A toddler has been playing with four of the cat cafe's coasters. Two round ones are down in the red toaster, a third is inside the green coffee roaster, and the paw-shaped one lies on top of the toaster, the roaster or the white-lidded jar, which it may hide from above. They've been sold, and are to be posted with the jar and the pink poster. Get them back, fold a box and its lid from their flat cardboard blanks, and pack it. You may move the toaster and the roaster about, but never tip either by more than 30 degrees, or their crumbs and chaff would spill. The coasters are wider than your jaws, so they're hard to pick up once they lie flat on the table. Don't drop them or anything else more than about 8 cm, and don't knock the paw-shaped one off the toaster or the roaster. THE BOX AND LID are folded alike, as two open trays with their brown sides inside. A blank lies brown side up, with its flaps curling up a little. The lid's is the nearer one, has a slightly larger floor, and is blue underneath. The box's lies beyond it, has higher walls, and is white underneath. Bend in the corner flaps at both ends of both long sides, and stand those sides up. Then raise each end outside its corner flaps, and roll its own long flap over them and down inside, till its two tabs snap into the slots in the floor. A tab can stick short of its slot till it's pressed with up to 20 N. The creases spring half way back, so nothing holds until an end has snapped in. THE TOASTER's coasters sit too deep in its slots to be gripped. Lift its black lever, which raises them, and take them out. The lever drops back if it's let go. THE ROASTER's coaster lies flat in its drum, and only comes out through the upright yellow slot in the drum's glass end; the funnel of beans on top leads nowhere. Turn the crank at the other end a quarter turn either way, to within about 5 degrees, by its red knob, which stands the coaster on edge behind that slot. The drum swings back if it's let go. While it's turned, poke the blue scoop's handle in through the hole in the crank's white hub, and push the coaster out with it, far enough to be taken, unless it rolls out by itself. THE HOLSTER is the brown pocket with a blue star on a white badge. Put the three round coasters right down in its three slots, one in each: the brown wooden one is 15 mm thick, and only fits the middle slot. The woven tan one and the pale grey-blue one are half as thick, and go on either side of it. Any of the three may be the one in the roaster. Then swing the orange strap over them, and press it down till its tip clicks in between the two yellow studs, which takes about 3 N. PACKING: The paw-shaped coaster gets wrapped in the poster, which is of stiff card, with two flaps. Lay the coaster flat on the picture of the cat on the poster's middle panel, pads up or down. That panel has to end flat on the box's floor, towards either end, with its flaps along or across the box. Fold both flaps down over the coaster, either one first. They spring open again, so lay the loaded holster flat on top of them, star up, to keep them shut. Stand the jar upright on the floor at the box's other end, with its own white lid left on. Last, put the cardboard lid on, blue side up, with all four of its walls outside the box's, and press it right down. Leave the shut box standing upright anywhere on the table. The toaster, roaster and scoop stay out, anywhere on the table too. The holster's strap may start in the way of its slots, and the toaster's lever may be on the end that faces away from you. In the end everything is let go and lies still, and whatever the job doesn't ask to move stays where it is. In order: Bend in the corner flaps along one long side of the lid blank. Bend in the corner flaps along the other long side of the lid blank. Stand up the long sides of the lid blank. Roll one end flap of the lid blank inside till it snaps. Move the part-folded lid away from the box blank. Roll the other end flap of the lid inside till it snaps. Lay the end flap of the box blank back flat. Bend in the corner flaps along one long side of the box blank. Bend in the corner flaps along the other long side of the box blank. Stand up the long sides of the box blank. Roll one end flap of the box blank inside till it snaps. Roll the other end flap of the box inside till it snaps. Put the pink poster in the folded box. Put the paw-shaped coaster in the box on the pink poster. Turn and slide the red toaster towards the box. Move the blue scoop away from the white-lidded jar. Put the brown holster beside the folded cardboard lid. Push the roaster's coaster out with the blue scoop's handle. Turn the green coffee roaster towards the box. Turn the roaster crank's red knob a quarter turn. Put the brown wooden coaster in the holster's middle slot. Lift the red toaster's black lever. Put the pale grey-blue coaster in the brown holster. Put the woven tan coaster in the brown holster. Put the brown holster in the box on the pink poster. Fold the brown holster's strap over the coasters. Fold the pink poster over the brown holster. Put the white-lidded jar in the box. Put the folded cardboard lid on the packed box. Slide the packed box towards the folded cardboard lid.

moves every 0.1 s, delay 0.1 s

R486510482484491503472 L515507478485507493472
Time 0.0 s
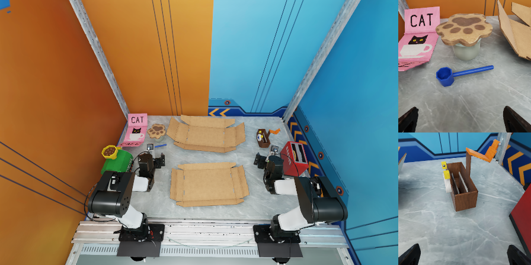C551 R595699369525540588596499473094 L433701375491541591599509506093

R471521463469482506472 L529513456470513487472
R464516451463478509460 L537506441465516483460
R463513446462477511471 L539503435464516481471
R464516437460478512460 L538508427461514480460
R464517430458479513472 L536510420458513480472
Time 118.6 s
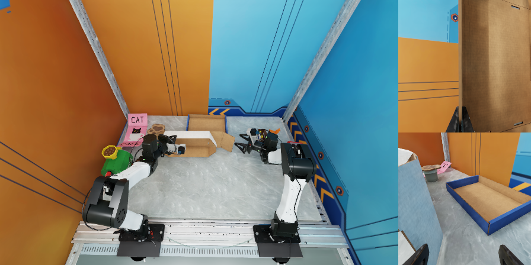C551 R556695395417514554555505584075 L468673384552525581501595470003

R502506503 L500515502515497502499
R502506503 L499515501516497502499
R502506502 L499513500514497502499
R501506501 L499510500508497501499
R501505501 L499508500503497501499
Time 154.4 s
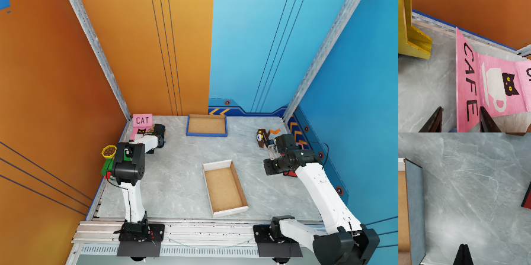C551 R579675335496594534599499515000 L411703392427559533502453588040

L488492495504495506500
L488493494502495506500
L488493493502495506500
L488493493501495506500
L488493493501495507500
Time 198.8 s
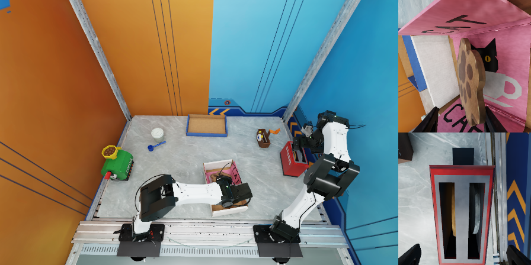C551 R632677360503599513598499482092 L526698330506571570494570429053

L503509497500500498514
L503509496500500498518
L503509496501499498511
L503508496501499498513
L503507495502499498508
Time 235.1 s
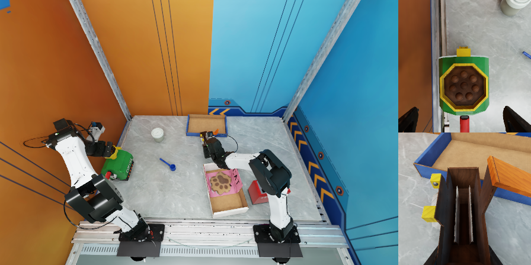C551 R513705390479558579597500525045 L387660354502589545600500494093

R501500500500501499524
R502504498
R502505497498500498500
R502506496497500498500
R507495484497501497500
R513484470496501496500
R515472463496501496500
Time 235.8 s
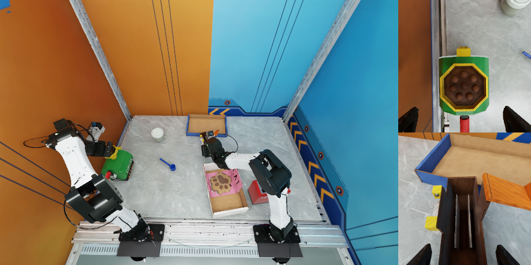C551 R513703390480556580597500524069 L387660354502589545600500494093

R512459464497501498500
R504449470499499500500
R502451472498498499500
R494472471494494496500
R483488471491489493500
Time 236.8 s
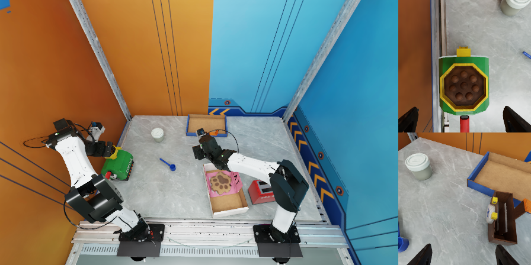C551 R495681373461558572588501547067 L387660354502589545600500494093

R426512459495468495500
R439529461495472496500
R453550463495476495500
R468566469495481493500
R475569474495485494500
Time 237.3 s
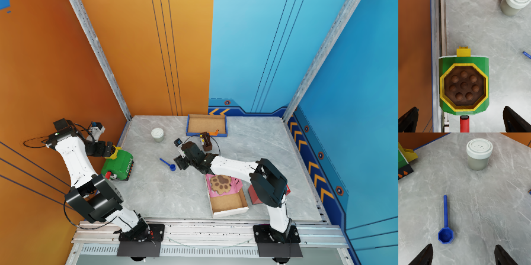C551 R470691362443562554569500573066 L387660354502589545600500494093

R487549481496490494500
R494528486497494495500
R498509490498496497500
R498504492498496498500
R498505491498496498500
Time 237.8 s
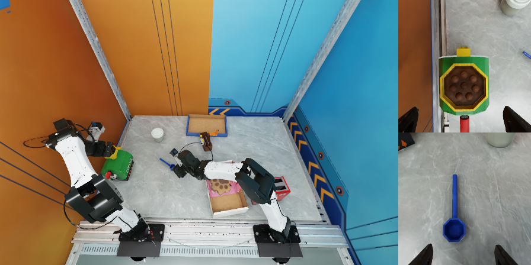C551 R467706359442566548563500577066 L387660354502589545600500494093

R499505491498496498500
R499505491498497498500
R500506491498497497500
R500507491498497497500
R500507490497497497500
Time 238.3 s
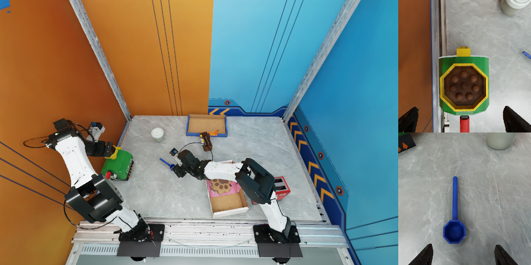C551 R466705359442566548563499577066 L387660354502589545600500494093

R500507490497496497500
R500507490497496497500
R500507490497496497500
R500507490497497497500
R500507491497497497500
R495514491497496497500
R489520492497496497500
R489521492497496497500
R487519494498496497500
R486513495498496498500
R484508498499496499500
R488506496499496499500
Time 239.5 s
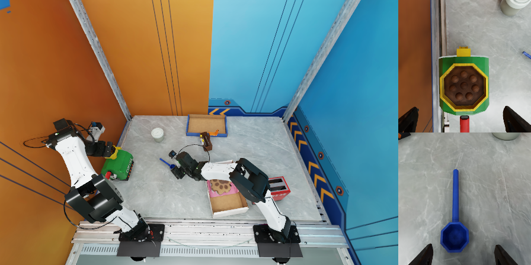C551 R464711360443567547563499578066 L387660354502589545600500494093

R490508495498496498500
R491509494498496498500
R490510495498496498500
R491511495498496498500
R491511495498496498500
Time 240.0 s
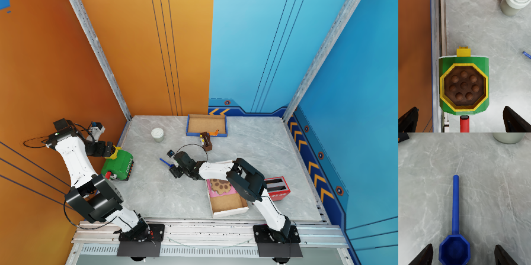C551 R461713362442566547563499578066 L387660354502589545600500494093

R492509494498496498500
R493506494498496498500
R494504493498497498500
R495504493498497498500
R496505492498497498500
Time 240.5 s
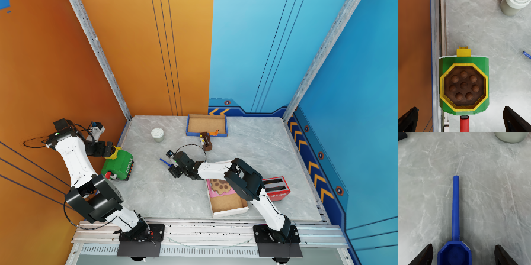C551 R460714363442566547563499578066 L387660354502589545600500494093

R497506491498496497500
R496506491498496497500
R496506491497496497500
R496506491497497498500
R497506491497497497500
R497507491497497497500
R497507491497497497500
R497507491497497497500
R497507491497497497500
R497507491497496497500
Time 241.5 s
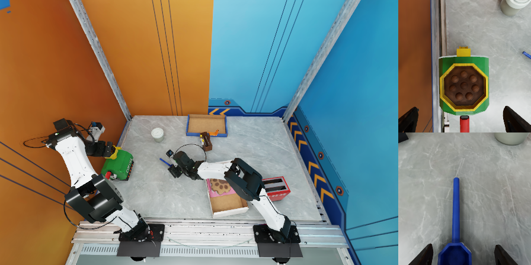C551 R459714363442566548562499578066 L387660354502589545600500494093

R498507491497497497500
R500507492498497497500
R501507494498498497500
R501506495498498498500
R501506495498498498500
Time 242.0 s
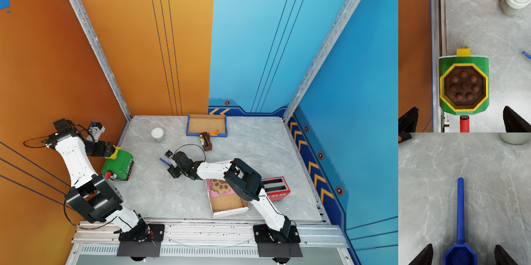C551 R458714362441566546561500579066 L387660354502589545600500494093

R501506495498498498500
R502506495499499497500
R502506496499499497500
R502506496
R501505496
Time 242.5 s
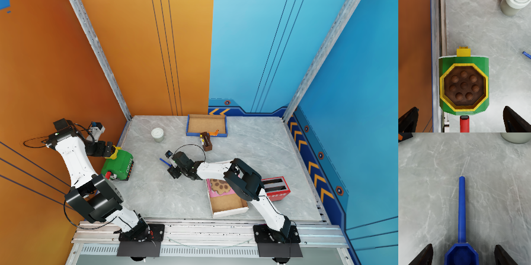C551 R458714361441567545561500579066 L387660354502589545600500494093

R501504497
R501504497
R501504497
R501503497
R501503497499499499460
R501503497499499499460
R501503497499499499460
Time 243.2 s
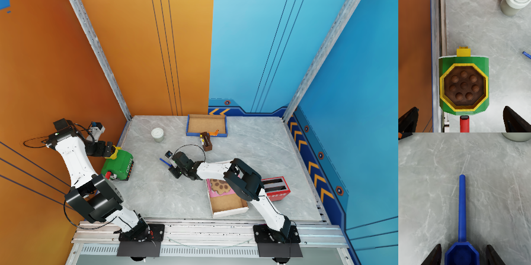C551 R459715361441567545561500579040 L387660354502589545600500494093

R501503498499499498468
R501503498499499498469
R501503498499499498469
R501503497
R501503498
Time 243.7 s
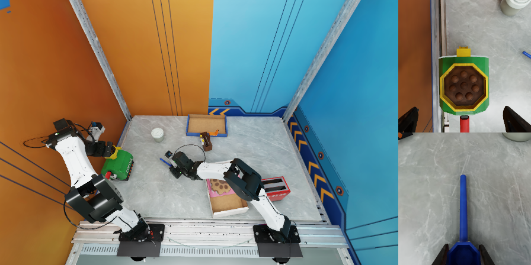C551 R459715361441567545561500579032 L387660354502589545600500494093

R501503498
R501503498
R501503498
R501503498
R501503498
R501503498
R501503498
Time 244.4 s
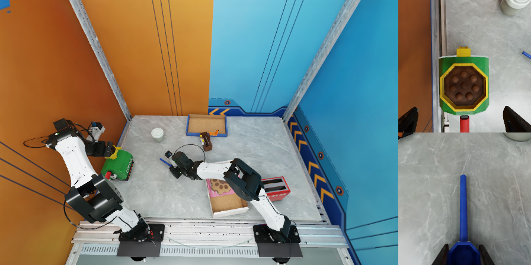C551 R459715361442568545560500580032 L387660354502589545600500494093

R501503498
R501503498
R501503498
R501503499
R500488499500499500490 L501505503
R499473500501499501490 L502509505
R499458500501498502490 L501514508
R498455501502498503490 L501511509
R507446499502494504490 L498512511
R514438499503491504490 L497515513502498501500
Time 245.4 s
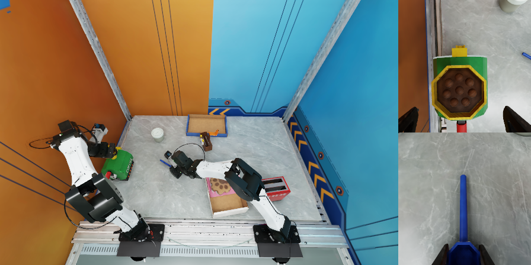C551 R459714359443572541558500581032 L389665355504590543600499493093

R523433500503486506490 L496517513
R533437503504484506490 L496516513
R539446503503483505490 L495514513501498502500
R528461501503487503490 L495511511
R526464496503486503490 L494508508
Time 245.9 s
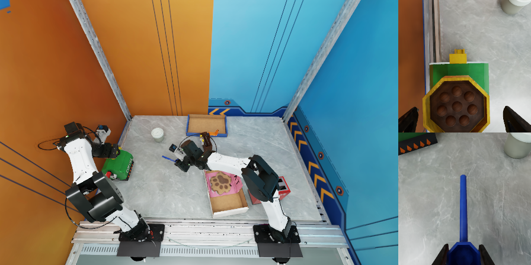C551 R469697360436570531545501589032 L390669358504589545600499493093

R529463494503485504490 L494507505
R535459493503483504490 L494507504
R530459497503487505490 L495508503
R529463499504489505490 L495508503
R526472496504489505490 L495508503
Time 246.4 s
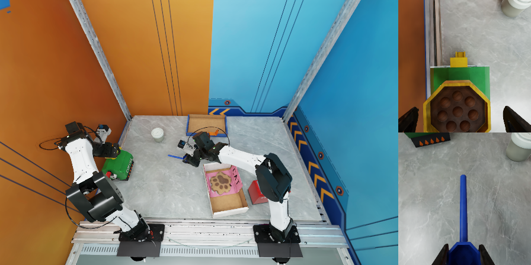C551 R480690360431570521531501595032 L389669359504589546600499494093

R526478494503489504490 L495507502
R523479494503490504490 L495508502
R521477497503492504490 L495508502
R514478496503494505490 L495508502
R510482497503497504490 L495508502
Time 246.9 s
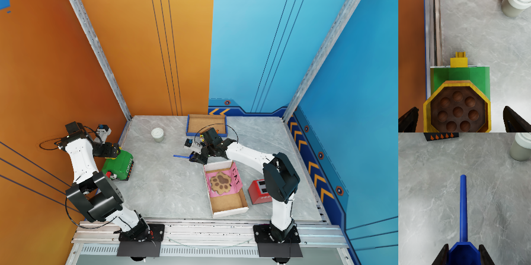C551 R488688359429569514520502598032 L389670359503589546600499494093

R508486498503499503490 L495508502
R509488501503500502490 L496507502
R509488503503501502490 L497506502
R510489505503502502490 L499503501
R509490505502503501490
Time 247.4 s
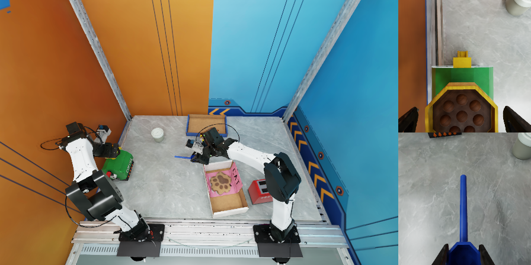C551 R489688359430570512518501598032 L388671360502589545600500495093

R508490504502502502490
R507489503503502502490
R506488503503502502490
R506488503503502502490
R505487504503502502490
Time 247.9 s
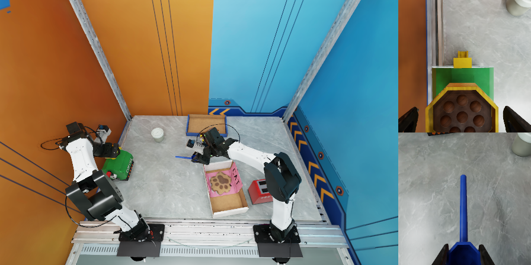C551 R490689359430570512519502598032 L388671360502589545600500495093

R505487504503502502490
R505487503503502502490
R505487504503502502490
R505487504503502502490
R505487504503502502490
R505487504503502502490
R505487504503502502490
R505487503503502502490
R504488502503501502490
R501491501502501502490
R500496501
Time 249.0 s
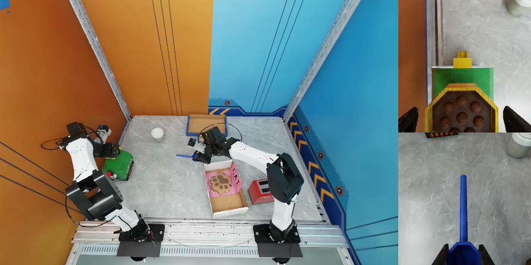C551 R491687360430570514520501598032 L388671360502589545600500495093

R500498501
R500497501
R500496501
R500496501
R500497501
R500496501
R499496501
R499495502
R499496502
R499496502 L500500500500500500460
R499496502 L500500500500500500460
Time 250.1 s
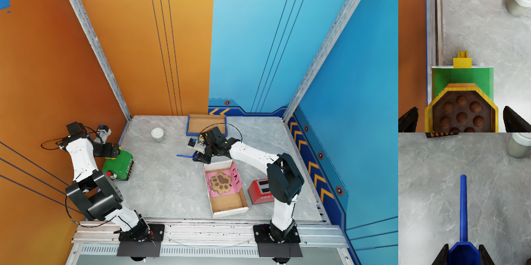C551 R491687359430570514520501598032 L388671360502589545600500495084

R499496502 L500500500500500500460
R499495502 L499500500500500500460
R499496502 L499500500500500500460
R499496501 L499500500500500500460
R500496501
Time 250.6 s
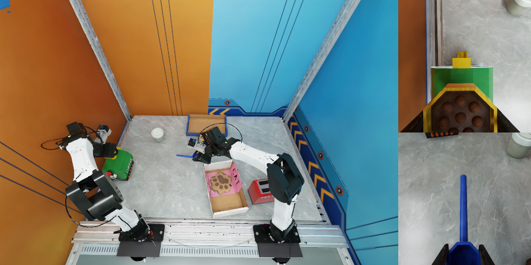C551 R491687359430570514520501598032 L388671360502589545600500495066

R500496501
R500496501
R500496501
R499497501
R499496501
R499496501
R499497501
R499497501
R500497501
R500497501
R499497501
R499496501
R499496501
R499496501 L500495500
R499496501 L500490500
R499496501 L501486500
R499496501 L502482499501499500490
R499496501 L505481499502496501490
R499496501 L507480499502494501490
R500497501 L511480500502490501490
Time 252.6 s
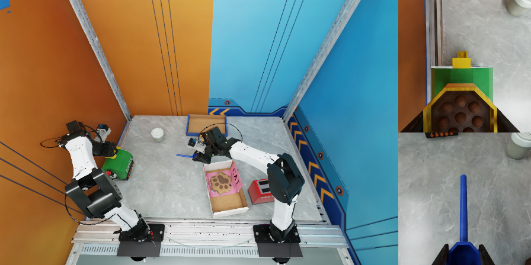C551 R491686359429569515520500598032 L388671361503590543600499496066

L514480501503487501490
L519480502503482501490
L523480502504478500490
L527481503505474499490
L530481506507472499490
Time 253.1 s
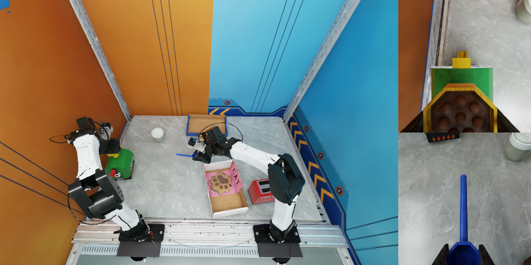C551 R491685360429569515521499598032 L392671363494592539599502512066

L529482507508470499490
L528482509508468499490
L526482510509467499490
L525482510509466499490
L522482510509465500490
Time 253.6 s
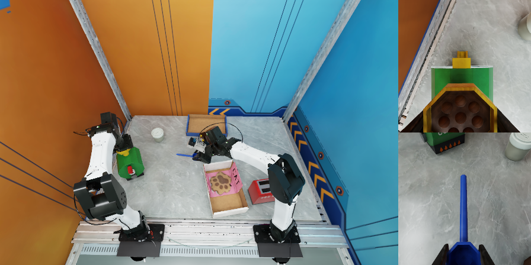C551 R491686360429569515521500598032 L405671365481592534590503543066

L519482510509465501490
L520482512509465500490
L522483513509466500490
L523483513510466500490
L523483512510466500490
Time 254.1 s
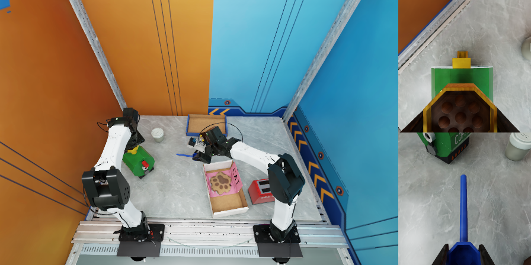C551 R491686360429569515521500598032 L414671368467592523569506572066

L523483510510465500490
L523483508509465500490
L521484505508467500490
L517484501507471501490
L510484497506478501490
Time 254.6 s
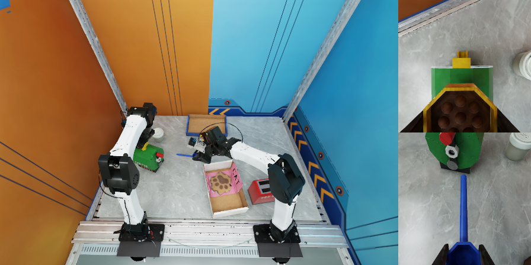C551 R491686360429569515521500598032 L425671374461591512538504592066

L505485495506484502490
L503487494505488502490
L502489495504492502490
L501491496503495502490
L499494496503497502490
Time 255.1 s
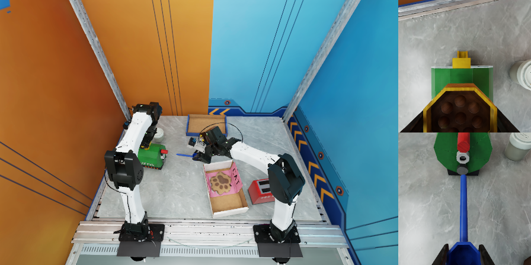C551 R491686360429569515521500598032 L428671374459591508522502598066

L499497497503498502490
L499500497502499502490
L498502497
L498501498
L498501498
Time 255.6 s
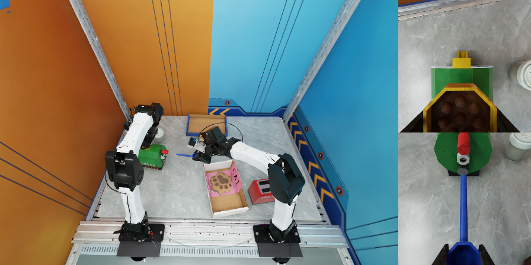C551 R491686360429569515521500598032 L428671373457590508521501598066

L498501498
L498501498
L498501498
L498501499
L498501499
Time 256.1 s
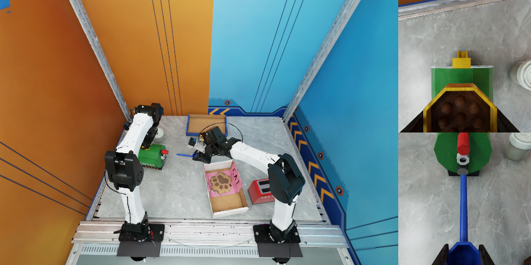C551 R491686360429569515521500598032 L428671373457590509521501598066

L498501499
L498501499
L498501499
L498501499
hold
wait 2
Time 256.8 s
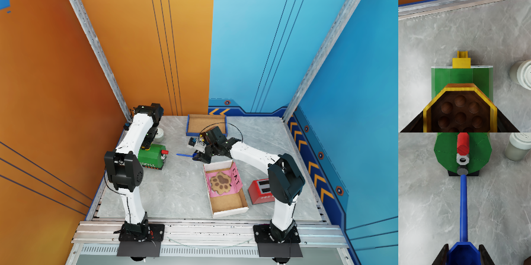C551 R491686360429569515521500598032 L428671373457590509522500598066

L498501500501499500528
L498501500501499500528
L498500499501499500525
L497497496
L497496493
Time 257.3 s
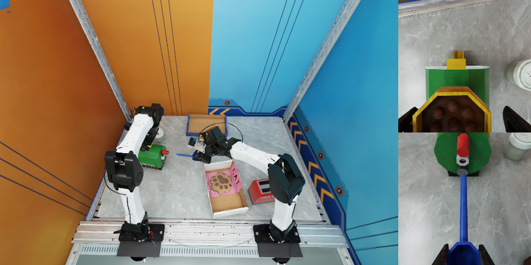C551 R491686360429569515521500598032 L429673375458590512522498598093

L497496492497499501500
L496474489501501502500
L496453486505503503500
L502444486505515502496
L508441483503527502500
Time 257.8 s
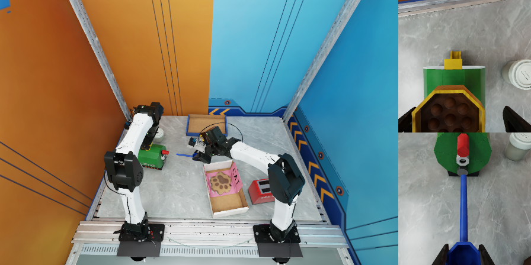C551 R491686360429569515521500598032 L429669376459590515523494597092

L513449474499544504488
L519458472496557507490
L520472469494564511486
L520480472494566514490
L519488478496566517486
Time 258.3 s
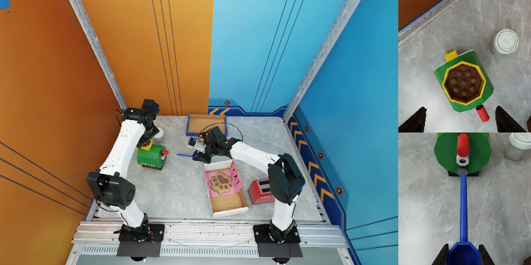C551 R491686360429569515521500598032 L434655366468589534570497572073

L519490482498566518490
L515492483499559519488
L511492484501552519493
L512492489503553521493
L515493493505556523500
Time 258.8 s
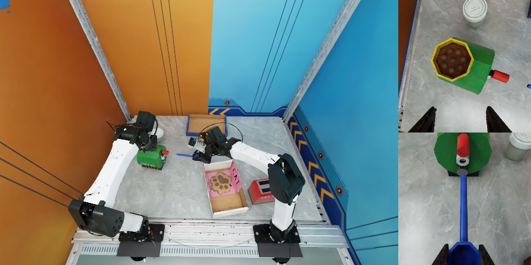C551 R491686360429569515521500598032 L438656357481586547598516509054

L518492499508560525500
L520491503510561527500
L521496508513561529500
L523501511515561531500
L529505518523564536500
